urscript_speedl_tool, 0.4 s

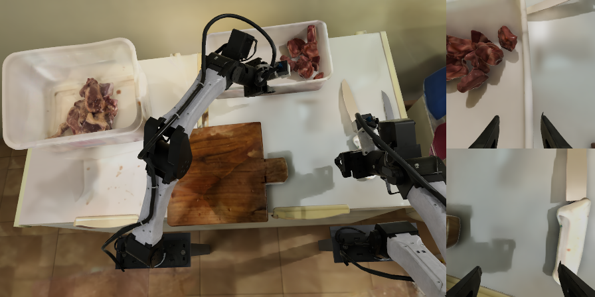R 235 798 226, -26 89 38, 96 18 22, 79. L 34 806 474, 64 75 16, 1 20 -98, 42. Camera 901, -13 94 32, 99 14 0

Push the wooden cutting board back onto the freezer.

speedl(in_tool([0.009, -0.111, -0.017, -0.06, -0.07, -0.12]), a=5) # right
rq_move(32) # right
speedl(in_tool([-0.002, 0.001, 0.002, -0.01, 0.01, 0.00]), a=5) # left
rq_move(137) # left
